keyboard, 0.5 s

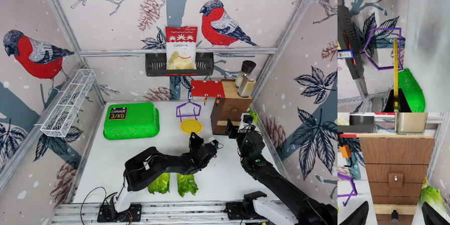R 341 632 488, 7 7 100, 100 0 -7, 79. L 127 731 474, -7 17 98, 1 99 -17, 5. Camera 884, -1 75 66, 100 1 0

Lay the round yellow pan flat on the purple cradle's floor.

R> x1 L> a3 f1 w42 x5
